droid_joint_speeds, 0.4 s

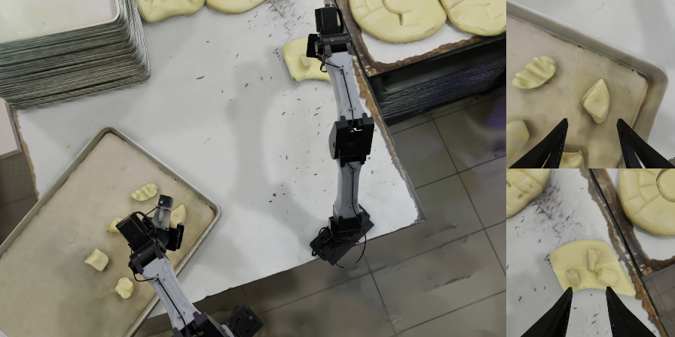R joints -35 130 124 -59 6 12, 432 -558 144, 29 -34 -90, -76 -65 0, 48. L joints -5 94 68 -45 22 47, 353 131 111, 26 -40 -88, -83 -55 1, 67. Camera 96 46 1459, 15 -15 -98, -68 -73 0

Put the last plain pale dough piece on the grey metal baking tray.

[0.00, 0.00, 0.00, 0.00, 0.00, 0.00, 0.48, 0.08, -0.04, 0.19, -0.29, 0.03, 0.07, 0.28]
